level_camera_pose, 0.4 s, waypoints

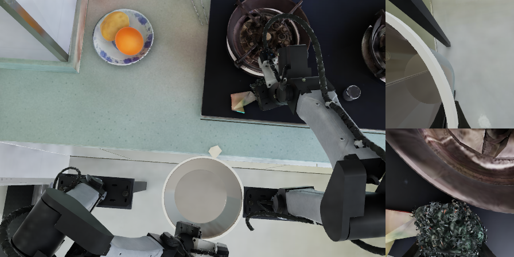R 211 780 240, -8 96 27, 95 -1 30, 54. L 14 854 -154, 40 91 8, -17 15 -97, 12. Camera 816, 0 98 18, 100 0 0
R553695310492596527595499530054 L503713211540591508483515403012

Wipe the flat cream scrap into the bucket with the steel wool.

R547695307482596522578500563049 L504713211540591507483515403000
